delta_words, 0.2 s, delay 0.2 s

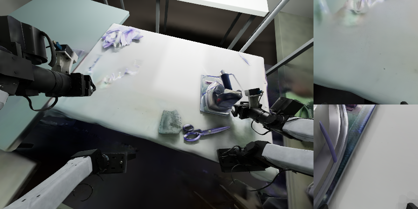R 448 547 237, -18 67 72, 98 4 21, 78. L -261 347 209, -2 91 41, 100 0 5, 70. Camera 562, 2 92 39, 100 -2 0

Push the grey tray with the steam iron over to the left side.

R left 9 down 2 near 6 ccw 1 tipleft 1 open 2 L right 0 close 1
